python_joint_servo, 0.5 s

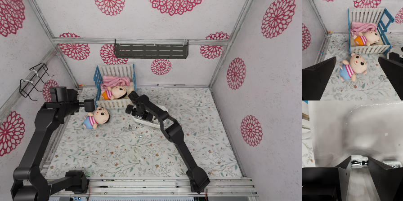R joints 37 141 124 -59 0 54, 424 20 24, 19 15 -97, -28 -94 -20, 26. L joints 0 69 75 -45 1 0, 348 303 287, 77 -1 -63, -1 -100 1, 86. Camera -126 -65 881, 63 0 -77, -1 -100 0
right.servo_j([0.651, 2.461, 2.158, -1.024, -0.005, 0.950])
right.gripper.move(0.026)
left.servo_j([-0.001, 1.200, 1.306, -0.788, 0.014, -0.002])
left.gripper.move(0.086)

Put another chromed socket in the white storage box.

right.servo_j([0.651, 2.461, 2.168, -1.036, -0.005, 0.950])
right.gripper.move(0.041)
